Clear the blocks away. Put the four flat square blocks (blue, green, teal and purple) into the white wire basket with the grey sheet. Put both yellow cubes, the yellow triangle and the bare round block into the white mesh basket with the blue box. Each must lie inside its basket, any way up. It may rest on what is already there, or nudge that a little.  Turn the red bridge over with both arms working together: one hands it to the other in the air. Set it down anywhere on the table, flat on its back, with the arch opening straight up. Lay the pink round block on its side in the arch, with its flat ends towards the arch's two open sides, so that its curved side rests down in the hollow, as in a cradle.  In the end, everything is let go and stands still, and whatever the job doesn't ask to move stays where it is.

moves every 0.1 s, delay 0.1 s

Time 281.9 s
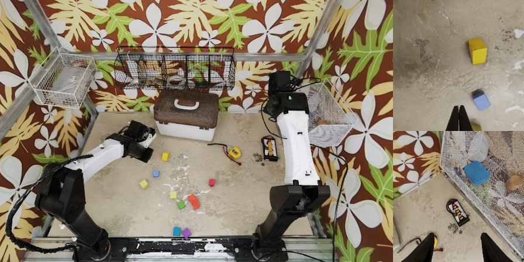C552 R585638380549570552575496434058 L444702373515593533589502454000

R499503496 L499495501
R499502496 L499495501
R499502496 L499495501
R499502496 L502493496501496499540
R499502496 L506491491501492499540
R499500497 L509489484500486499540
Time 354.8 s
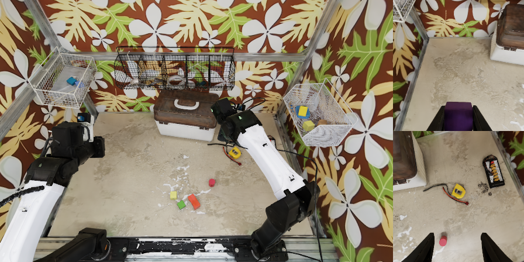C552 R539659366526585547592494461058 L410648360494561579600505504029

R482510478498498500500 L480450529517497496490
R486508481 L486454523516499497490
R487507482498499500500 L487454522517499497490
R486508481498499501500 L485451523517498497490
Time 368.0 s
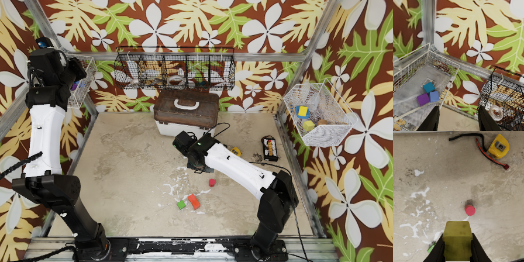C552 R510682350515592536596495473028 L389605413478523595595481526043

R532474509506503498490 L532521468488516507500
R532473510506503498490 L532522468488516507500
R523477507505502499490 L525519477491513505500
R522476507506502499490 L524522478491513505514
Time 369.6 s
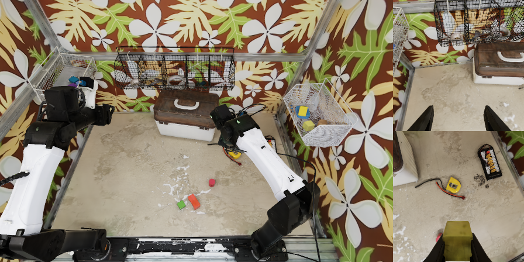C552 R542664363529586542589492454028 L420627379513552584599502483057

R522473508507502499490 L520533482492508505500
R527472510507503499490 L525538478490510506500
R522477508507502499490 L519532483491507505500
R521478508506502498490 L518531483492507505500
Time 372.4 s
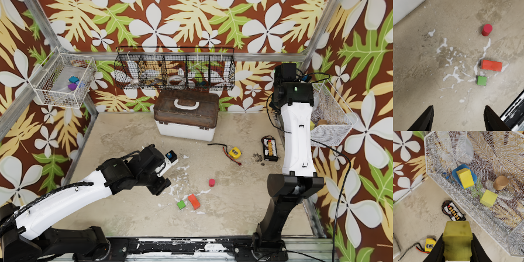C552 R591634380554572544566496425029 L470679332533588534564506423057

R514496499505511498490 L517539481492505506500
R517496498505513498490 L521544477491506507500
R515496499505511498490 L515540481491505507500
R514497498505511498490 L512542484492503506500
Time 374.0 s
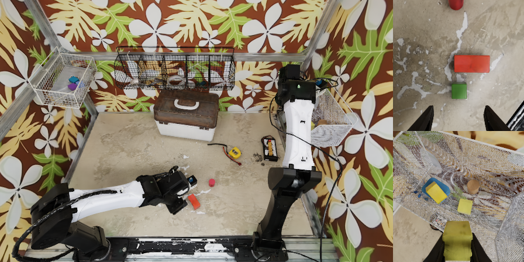C552 R602636376568568528540497408029 L483707322530593521553502415057

R505497500502504499490 L493524492495500505500
R504497501502503499490 L492522491496500505500
R503497501502502499490 L492519491496500505500
R502498500 L491518491495500505500
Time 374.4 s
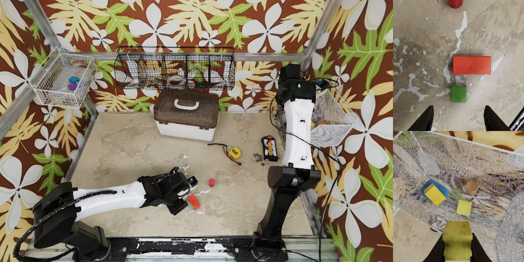C552 R603636376569568526538497408029 L484709322531593520552501415057

R502497500502501499490 L491518492495500505500
R502497500502501499490 L491518492496499505500
R502497500 L491515493496499505500
R501496501 L494510495497500503500
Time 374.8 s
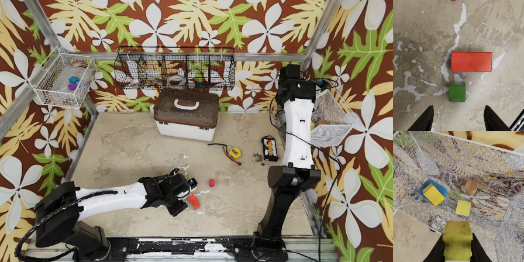C552 R604636376569568525537497407029 L483712321528594519552501415057

R500495500 L497504498
R500494500 L498502498
R500495499 L498501499
R499495499
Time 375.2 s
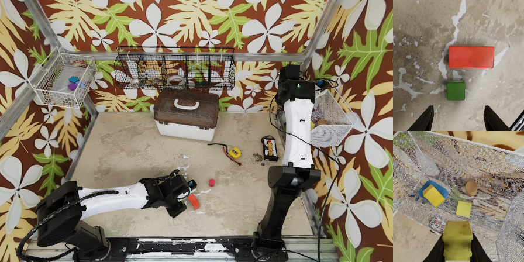C552 R604637377569567526537497407029 L482713320527595517552500415057

R499496499
R499496498
R499496498
R499496498
R499497499
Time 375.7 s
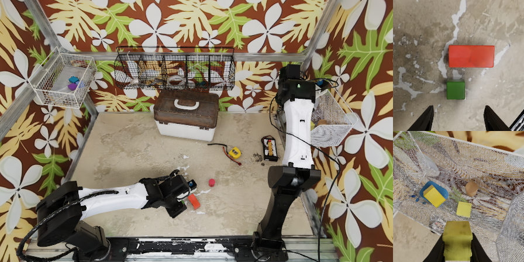C552 R604636377569567526537498407029 L482713320527595517552500415057

hold
hold
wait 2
R508506502 L500506503500499500500
R516511505 L500512505
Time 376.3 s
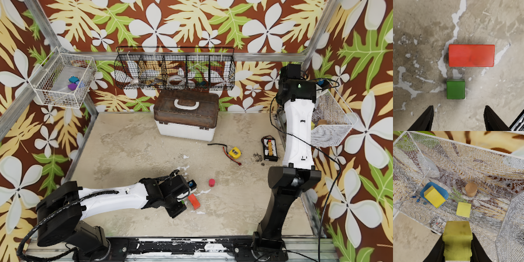C552 R604635377570567527537499407029 L482713320527595516552500415057

R523517508 L502518506
R524518511 L504518507501498499500
R517516513 L506512508502498498500
R512514513501496501490 L508508508502499497500
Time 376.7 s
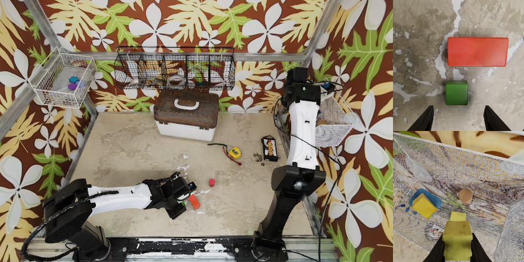C552 R611639376571566523533497406029 L481719320524596515553500415057

R509511512501496502490 L508505508503499497500
R509511511501496502490 L506505508502499497500
R508510510501496502490 L505505507502499498500
R505511509500496502490 L504504506502499498500
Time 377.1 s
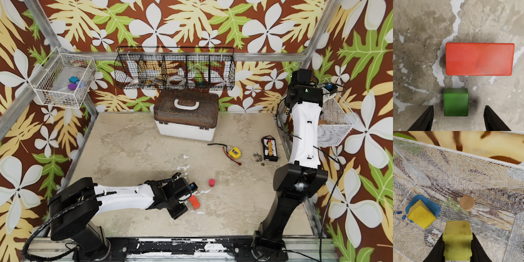C552 R615641378572565524534498406029 L482722321525596516553500415057

R504511508499496503490 L504503505
R504509508500496503490 L504503505
R505511507499497503490 L504504506
R505512507499497502490 L504504505
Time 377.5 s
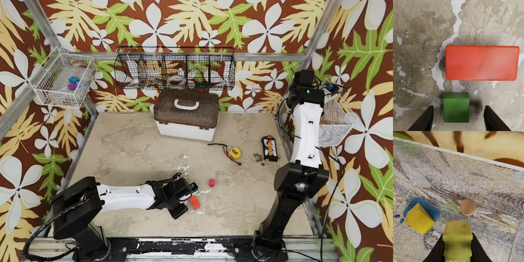C552 R617642379572565525534499406029 L483723321525595516553500415057

R502512507499497502490 L503503505
R500512507498497503490 L502501505
R499509506499497503490 L502500505
R499508506499497503490 L502499504
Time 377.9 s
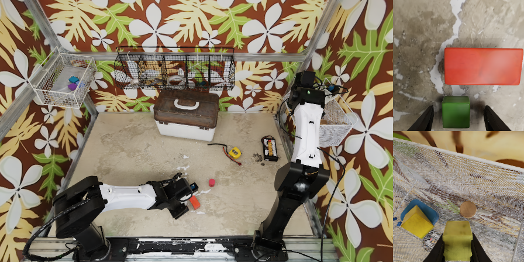C552 R619643379572565525534499406029 L483724321525595516553500415057

R499508506499497503490 L501499504
R499508506499497503490 L501500504
R500507505499497502490 L500500503
R500506505 L500500502
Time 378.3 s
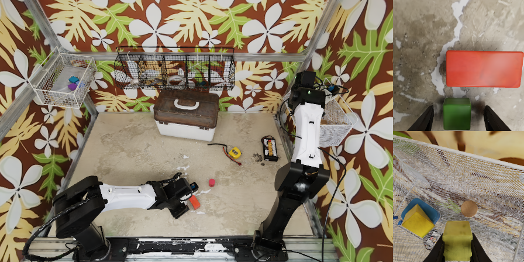C552 R618644379571566526535499406029 L484724322526595517553500415057

R500506504
R500506503
R500506502
R500506501
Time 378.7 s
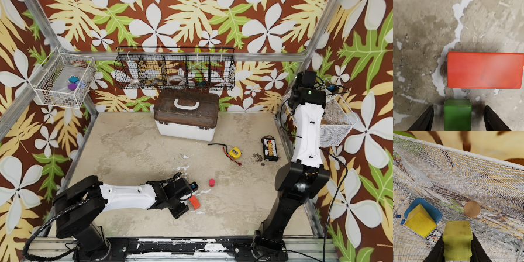C552 R618644380570566528537500407029 L484724322527595517553500415057

R500505500
R500504500
R500502500
hold
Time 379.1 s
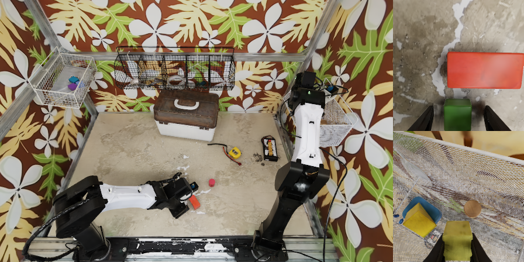C552 R618645380569567527537499407029 L484724322527595517553500415057

hold
hold
R500500500500500500516 L500500500500500500460
R500501500500500500516 L500500500500500500460
R500500500500500500515 L500500500500500500462
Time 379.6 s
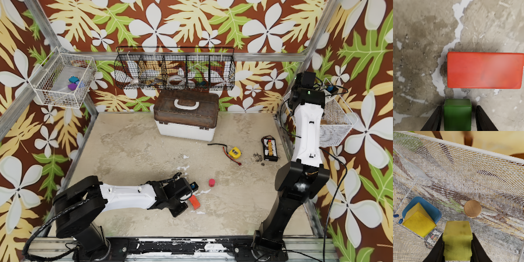C552 R618645380569567527537499407036 L484724322527595517553500415033

L500500500500500500472
L500500500500500500472
L500500500500500500472
R491494498 L500487500
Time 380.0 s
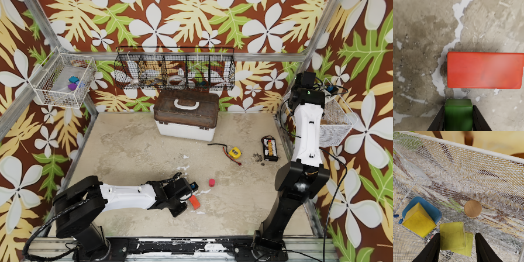C552 R618645380569567527537499407044 L484724322527595517553500415028

R482489495 L500474500
R478484492 L497460502501499499490
R475482491 L496446506502498498490
R478483489 L496442508503497496490
R483487488499503499500 L487447512504495497490
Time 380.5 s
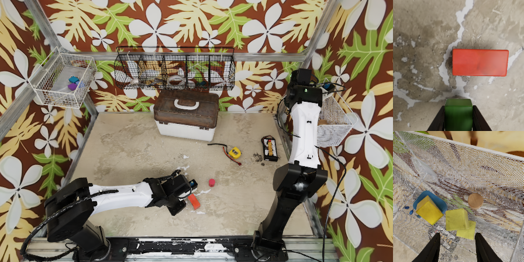C552 R612641380568567529539501408044 L483715322526595517554500416028

R486490488498503499500 L477455513505493498490
R487491489498502499500 L471458514506491499490
R490493491498502498500 L478465512505493498490
R488493491498499499500 L478466513506493497490
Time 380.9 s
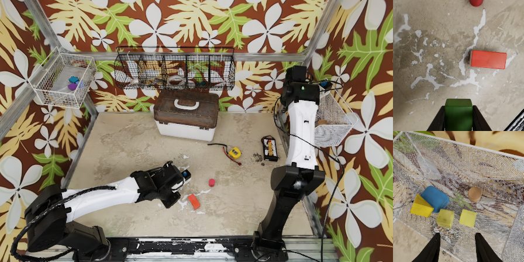C552 R608638379568567529539501408044 L477704327527593523560502420028

R486492492498497499500 L475466516507492497490
R484490493498495499500 L471462520509490496490
R486488493499495499500 L477467516508492496490
R486487493500492500500 L476468515508492496490
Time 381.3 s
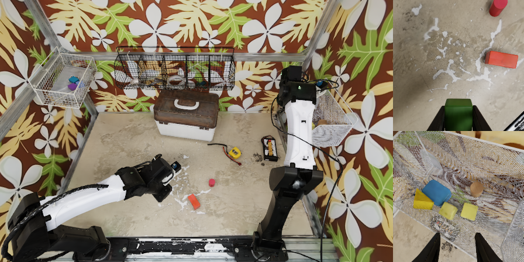C552 R604638379567568529541498409044 L469696332528591531567505426028

R486487493500490500500 L474469515508492497490
R483487494500487501500 L469465518509490496490
R484485494502488501500 L476469515508492497490
R483484496502487501500 L476468515509492496490
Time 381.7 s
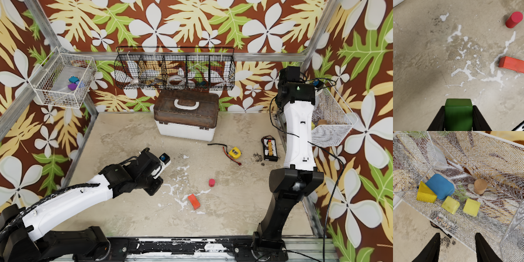C552 R601638378565569532548495412044 L461689337527588539574507434028

R482485497502486502500 L476466516509492496490
R480485498502484502500 L471460520511490495490
R482487497502487502500 L478463517510492495490
R480488496502486502500 L479462517511492495490
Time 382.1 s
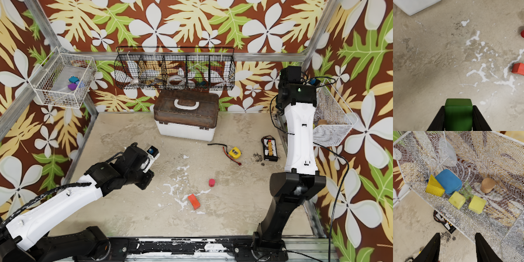C552 R598637379559571538558495419044 L452683342524585547581509442028

R477489495502486502500 L477461517511492495490
R474491493501484502500 L472457520512490495490
R478489494502487502500 L478460517511492495490
R476492491501487502515 L480460516511492494490
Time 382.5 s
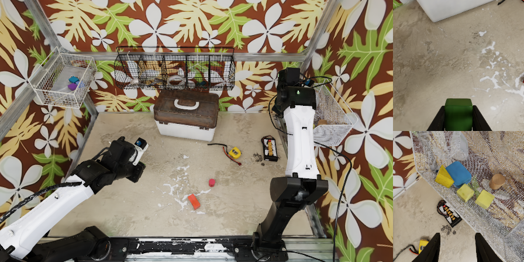C552 R593638378553573543567494426044 L444676348521581555587510452028

R472496489501487502515 L478460516511492494490
R467500486499485502507 L473456519513490494490
R472496488501488502500 L480459515512493494490
R473497487501489501500 L482458515513494494490
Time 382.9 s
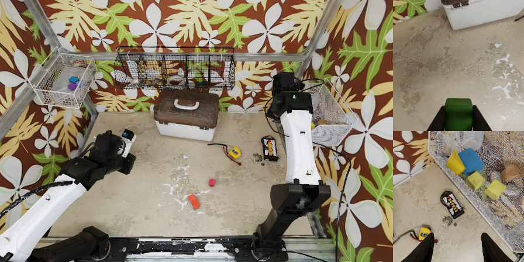C552 R586641375547576545576492435058 L435669354515576563593512464028

R472501485500489501500 L480456517513494494490
R467506481498488502500 L476451520515492493490
R474502485500491502500 L483455517514494493490
R474502484500491502500 L484456518515495494490
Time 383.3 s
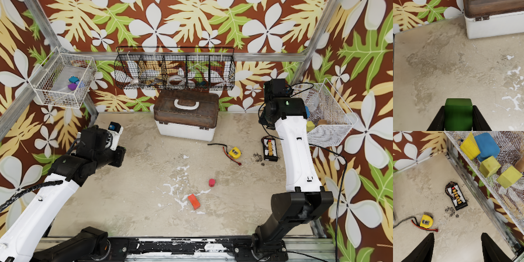C552 R578645372541579546582490443058 L426662358510572569596511475028

R473504483499491502500 L482455519515494494490
R468508481498490502500 L477449523517492493490
R475504484499492502500 L484454520515494494490
R476505483498492502500 L484455521515494494490
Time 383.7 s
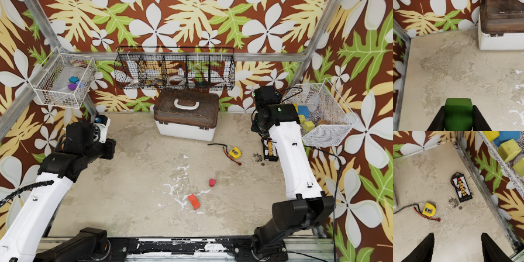C552 R570649368537581545587488452058 L417655363505566575599509486028

R475506482498492503500 L482455521515494494490
R470510479497491503500 L475450524516492494490
R475506481498492503500 L482453520516494494490
R476506481498493503500 L483452520516494494490
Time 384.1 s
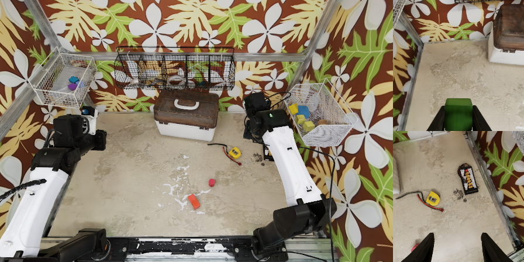C552 R562654364532584544591486461058 L409649369499561579600507496028

R475508480497493503500 L481452520516493494490
R470511477496492503500 L475448523517491494490
R476508480496494503500 L481453520516493495490
R477509479496494503500 L482452519516494495490
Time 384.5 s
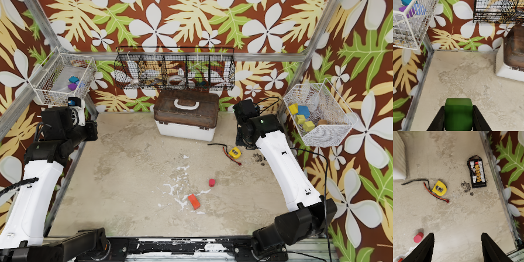C552 R554658360528586543594484470058 L401642374492555583600503507028

R477510478495493503500 L480450519517493495490
R473514474494492503500 L474446522518491495490
R478509478495494503500 L480451518516493496490
R479509478495494503500 L480452519516494496490
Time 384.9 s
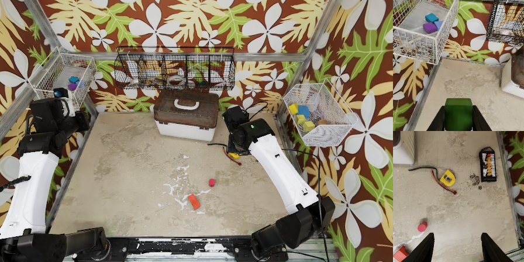C552 R546663356524588540596484479058 L393635380486550586599499517028

R478510477495493503500 L478451520517493496490
R473515474493492503500 L473448524518491496490
R479510478495494503500 L480453519517493497490
R479510479495494503500 L480454521517493497490
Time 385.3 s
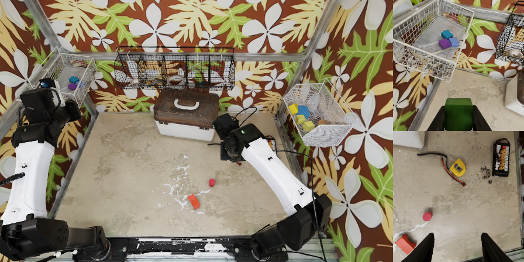C552 R538668351520591537598483488058 L385628387480544587596494526028

R478512478494494503500 L478453523518492497490
R473515475493492503500 L472449529519490496490
R478511480494494503500 L478455523518491497490
R478513480494494502500 L479458524518491497490
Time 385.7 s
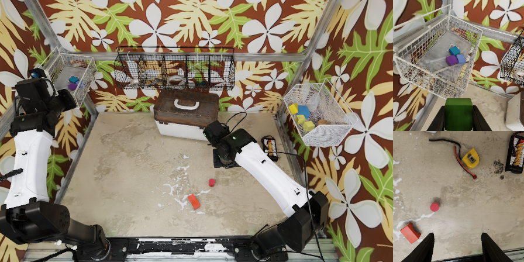C552 R531672346516593534599484497058 L378623395474538589594488532028

R477515480493494502500 L479458525519491496490
R472520477491492501500 L474454532521490496490
R478517481492494501500 L478458525519491497490
R478518481492494501500 L480461526519491497490
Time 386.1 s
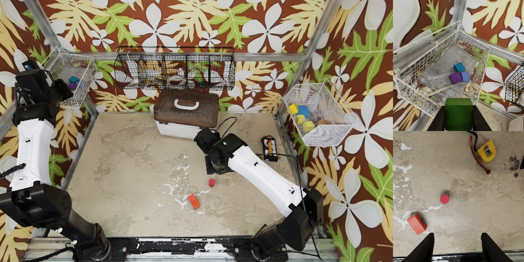C552 R523676342512594531599486506058 L372620405468532589590480539028

R477518479492494501500 L481461528520491496490
R472521476491492501500 L479458534522490496490
R479516480492494501500 L484463525519492497490
R478518479492494501500 L487466522518493497490
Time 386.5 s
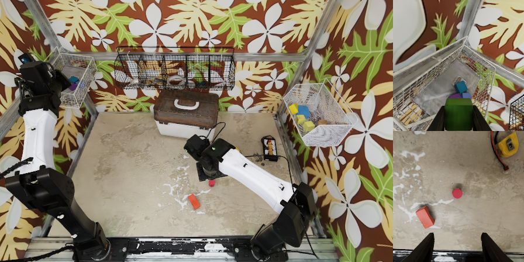C552 R515682338509596526598487515058 L365617416461526588585472545028

R475519477491493501500 L488465522518493497490
R473522475491492501500 L489461523519493497490
R473527475489490500500 L490465521517494498490
R475530476488489501500 L492471516515495498490
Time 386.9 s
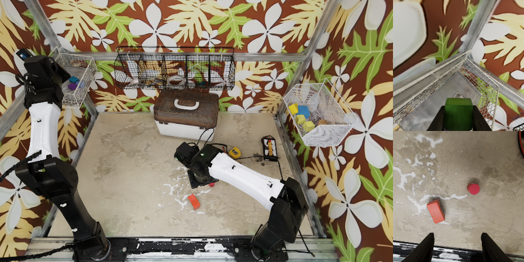C552 R506688333506598521596489524058 L360615424455520587580465549028

R477528478489489501500 L494473511513496498490
R482531480489488501500 L497474508512497498490
R487529483489488501500 L499475506511498499490
R490527485490488501500 L500478504509498499490
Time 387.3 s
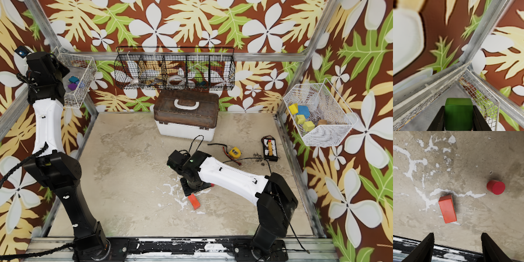C552 R499697329503599513594493534058 L357613430452514586577460550028

R492522487491490500500 L501480503508498499490
R495518489492491500500 L502482502507499499490
R498515490493492500500 L503483500506500500490
R501514490493493500500 L504484500506500500490
